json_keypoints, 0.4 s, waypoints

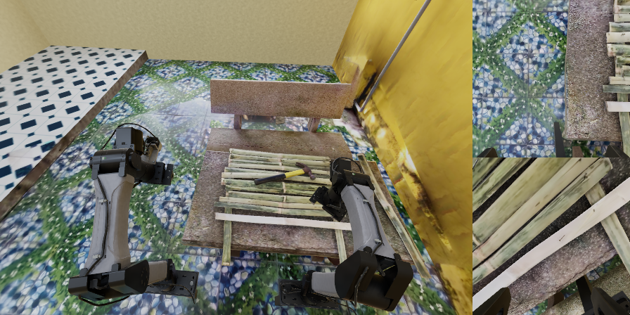R 264 -317 170, 12 -11 -99, -64 -76 0, 74. L 277 304 305, 46 0 -89, 1 -100 1, 92. Camera -77 17 859, 64 3 -77, 7 -100 2
{"right": {"points": [250.0, -304.1, 288.0, 294.7, -281.0, 169.4, 234.1, -352.8, 169.7]}, "left": {"points": [221.9, 304.7, 411.3, 277.6, 248.4, 305.1, 276.2, 360.3, 304.1]}}

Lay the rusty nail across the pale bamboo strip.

{"right": {"points": [265.3, -334.0, 199.4, 293.7, -328.4, 79.3, 236.1, -339.8, 79.5]}}
